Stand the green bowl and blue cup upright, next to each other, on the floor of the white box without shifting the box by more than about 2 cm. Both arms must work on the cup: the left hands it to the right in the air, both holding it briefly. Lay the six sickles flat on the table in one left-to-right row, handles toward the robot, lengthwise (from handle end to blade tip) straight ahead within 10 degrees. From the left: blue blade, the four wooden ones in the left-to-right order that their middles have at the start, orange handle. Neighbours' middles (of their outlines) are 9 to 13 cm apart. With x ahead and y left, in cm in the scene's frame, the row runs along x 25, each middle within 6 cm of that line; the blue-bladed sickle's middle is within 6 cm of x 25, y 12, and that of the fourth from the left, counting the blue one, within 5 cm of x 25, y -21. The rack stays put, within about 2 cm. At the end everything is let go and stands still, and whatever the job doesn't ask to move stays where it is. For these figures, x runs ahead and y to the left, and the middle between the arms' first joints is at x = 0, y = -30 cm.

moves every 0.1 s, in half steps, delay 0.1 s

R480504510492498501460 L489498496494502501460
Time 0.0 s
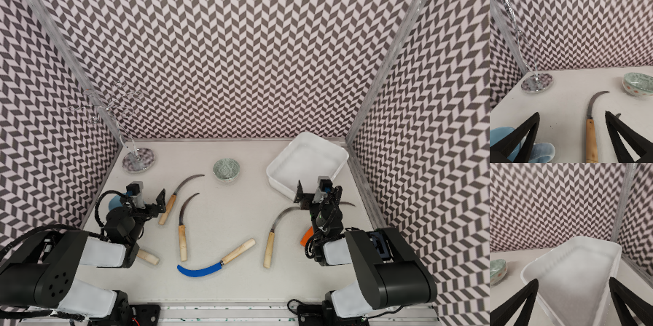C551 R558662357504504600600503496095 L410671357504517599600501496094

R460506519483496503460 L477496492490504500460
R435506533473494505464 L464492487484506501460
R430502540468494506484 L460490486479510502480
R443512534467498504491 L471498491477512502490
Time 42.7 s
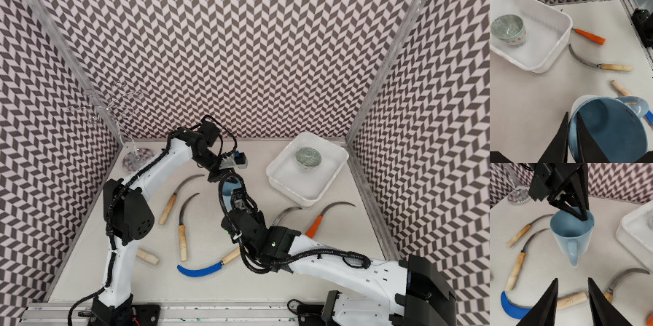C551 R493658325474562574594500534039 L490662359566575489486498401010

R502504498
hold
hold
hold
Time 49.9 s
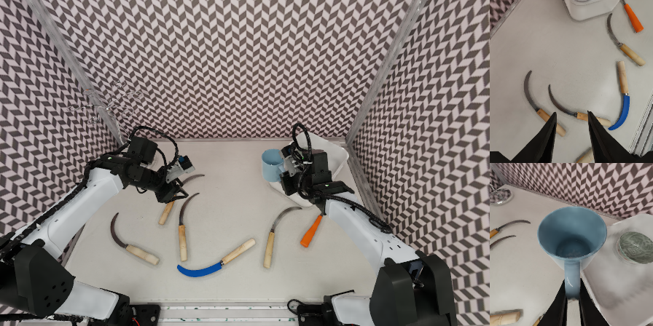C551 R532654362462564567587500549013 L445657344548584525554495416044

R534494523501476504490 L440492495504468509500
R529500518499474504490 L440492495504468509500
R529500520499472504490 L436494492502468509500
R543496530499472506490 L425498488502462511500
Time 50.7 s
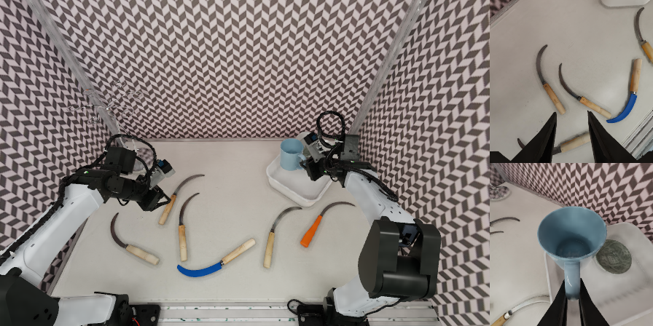C551 R551656374455563563580498560013 L429658339536587535574496433044

R526564513497476507490 L420500479498460510500
R506574501499478508490 L421500477496460509500
R489580494501478508490 L422502473496460509500
R481558490502480509490 L441502479496470509500
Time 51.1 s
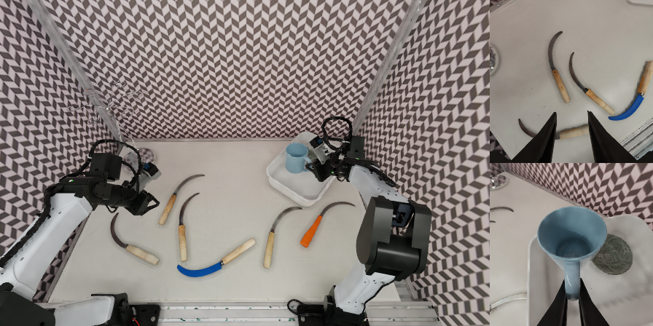C551 R557667377452565559577500564013 L419659337527588539585497447044

R481562490501484508490 L437502476496468509500
R481558490502488509490 L435502476494468509500
R481560490502490509490 L428504472494464509500
R482552488501490508490 L443502477497472507500
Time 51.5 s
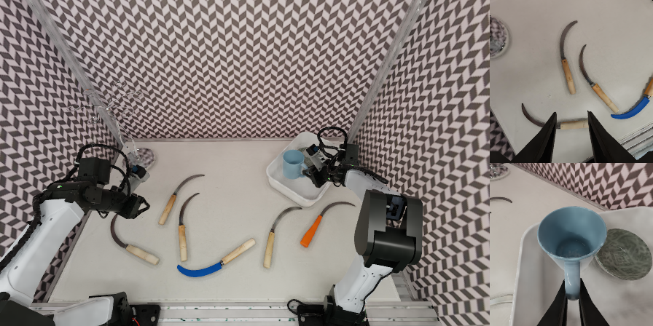C551 R557676377450565557575499566013 L411659334521589540591497459044

R483534491501492508490 L451502479497474507500
R483518493502492509490 L455500479497478507500
R483516491501492508490 L455500481497478507500
R482520487498492510490 L459500482497480507500
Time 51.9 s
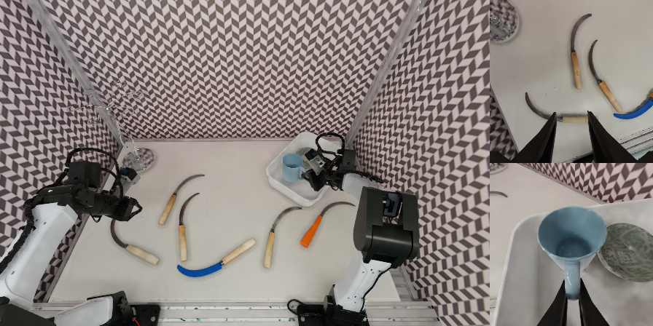C551 R557679378450564558575498567013 L406660332516590540595497468044

R481524484496492509490 L463500483497482507500
R481522482494492509490 L466498484497482506500
R481522482494492509490 L466498484499482506500
R483520483496492509490 L466498484499482506500
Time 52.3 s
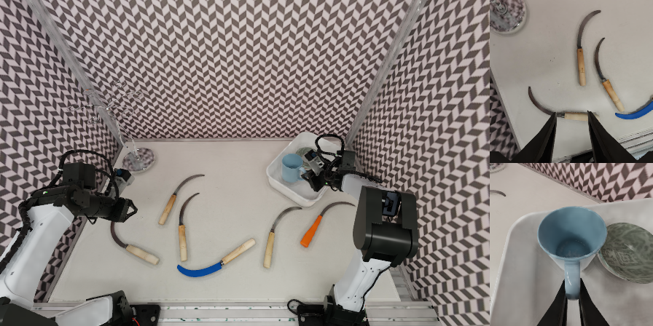C551 R557681378450564559575497567013 L403660331514591540596497474044

R483520483496492509490 L470498484499484508500
R481520482494492509490 L476498487499488508500
R481516482494492511490 L479498490499490508500
R481514482494492511490 L481496490499492506500
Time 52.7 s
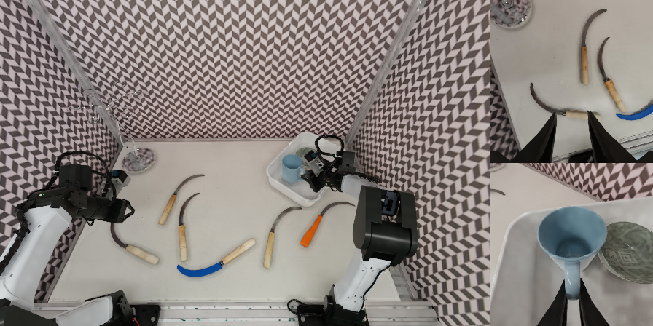C551 R557682378450564559575497567013 L401661330512591540597497477044

R481512482496492509490 L481496490499492506500
R481514482494492509490 L483496491499492506500
R484512485494494509490 L487496494501494506500
R488508490497496507490 L491496496
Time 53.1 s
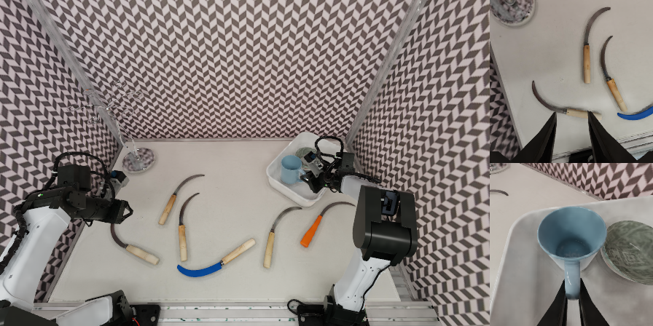C551 R556683377447563557573500568013 L400660329510591540598499479044

R492504490 L494500497
R495502493
hold
hold
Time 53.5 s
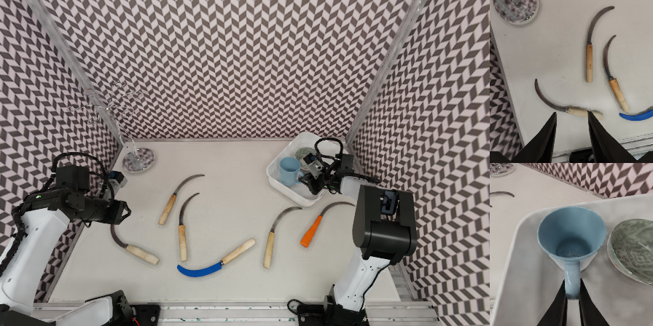C551 R555683376445562556572502569013 L399660328508591540598500480044

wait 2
R502498500500500498533
R502498500500500498533
R502494500500500498525
R502492500
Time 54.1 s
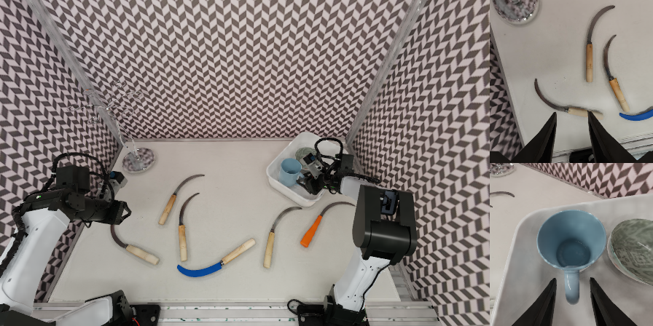C551 R555683376445562556572502569045 L399660328508591540598500480044

R502458500
R502426500
R486392487497488493500
R472368474498476489500
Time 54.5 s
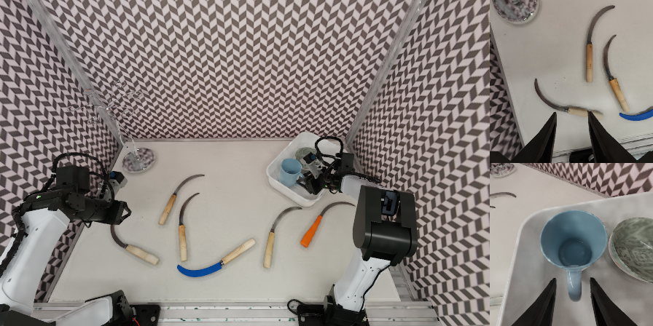C551 R554678376444563554572504570045 L399660328508591540598500480044

R455398449492466486500
R437446423486462485500
R438488417480466488500
R440500418480466486500
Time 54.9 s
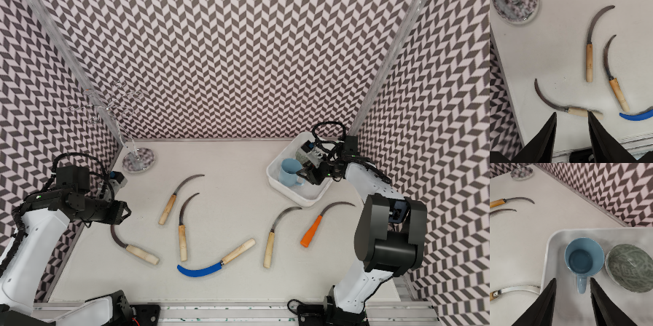C551 R547666370440567544559501580045 L399660328508591540598500480044

R443494422486466485500
R451484434493470484500
R451480434497468481500
R452482432498468479500
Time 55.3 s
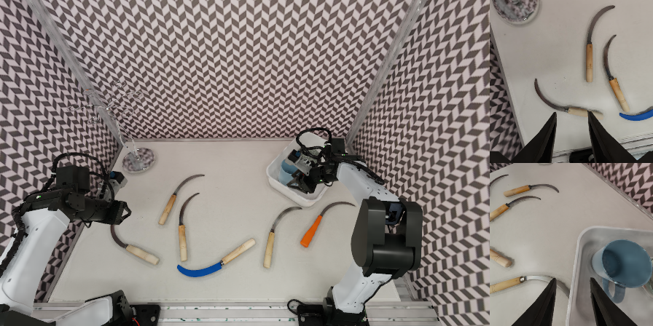C551 R538666360437572529545504589045 L399660328508591540598500480044

R457486437497470481500
R456490433496470479500
R456492429496468479500
R459492433496472479500
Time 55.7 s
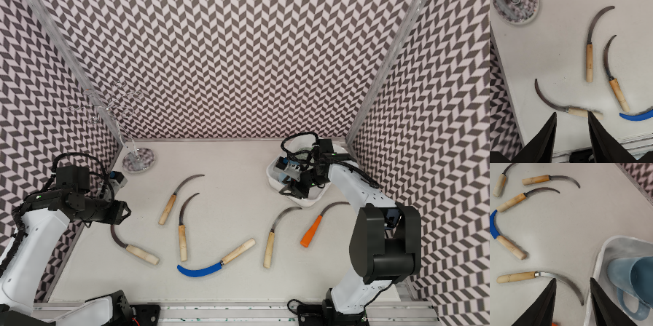C551 R528666351438577517530503595045 L399660329508591540598500480044

R458492431496470479500
R458494429496468477500
R463496434498472479500
R464500432498470477500
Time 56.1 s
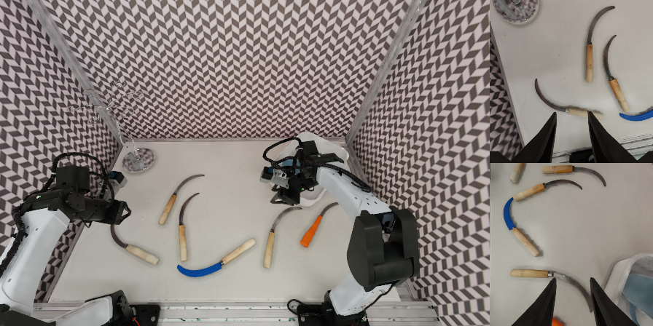C551 R519666342442581506513502599045 L399660329508591540598500480044

R464504432500470478500
R467508437500472480500
R467520435500472478500
R469530435500470476500
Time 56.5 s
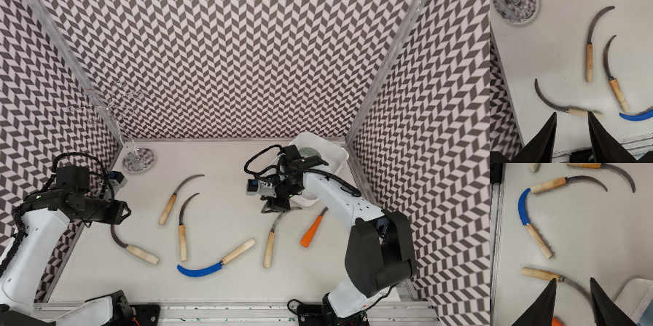C551 R510667334447585498498501600045 L399660329508591540598500480044

R474530440502474478500
R472532444504472478500
R473538448504470476500
R474534454506472479500
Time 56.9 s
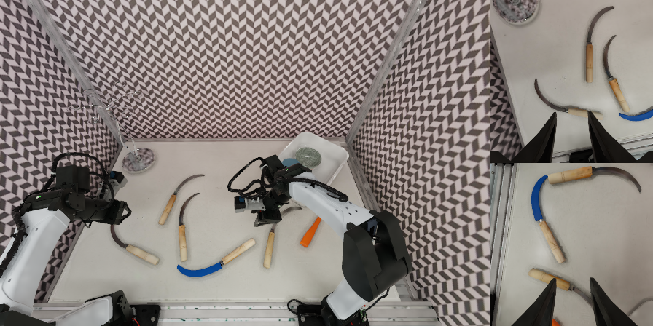C551 R503672324456589490482502598045 L399660329508591540598500480044

R472542454506472479500
R472554452506470477500
R475552457504472478500
R475550461506474479500
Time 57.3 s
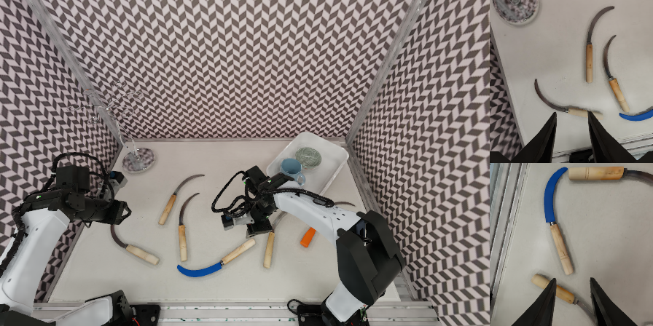C551 R496677315464592485466501594045 L399660329508591540598500480044

R480544468508476481500
R482542468508478481500
R487538473506480481500
R497532483505486485500
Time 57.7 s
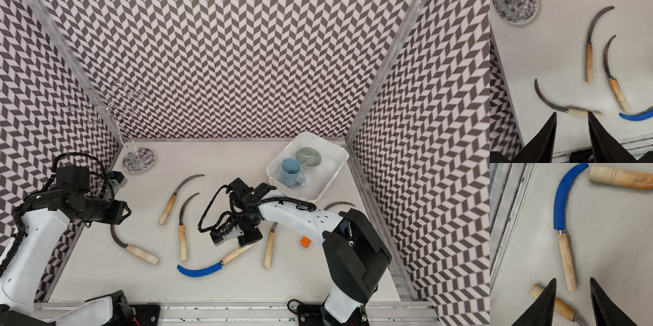C551 R490682310470594485455500589045 L399660329508591540598500480044

R500526488505490485500
R502520490505490487500
R502522488505490487500
R502522488502490488500
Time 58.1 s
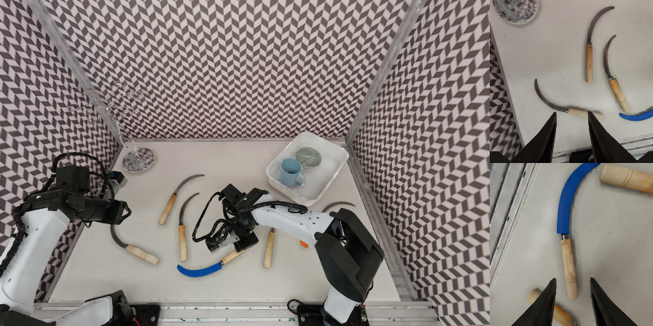C551 R488684308473595485450500587045 L399660329508591540598500480044

R502520490504492489500
R502520488504492489500
R502520488503490486500
R508520491502494488500
